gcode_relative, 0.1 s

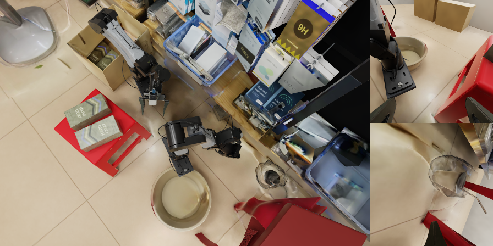R 265 -367 158, 46 -57 -68, 46 -50 73, 0. L -26 -31 284, -50 -80 -34, -86 49 11, 91. Camera -43 -405 1304, 12 25 -96, 90 -43 0

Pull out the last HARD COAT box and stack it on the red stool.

T2 G91 G1 X11.3 Y-5.0 Z-7.4 A0.8 B-0.3 C3.6 S91.9
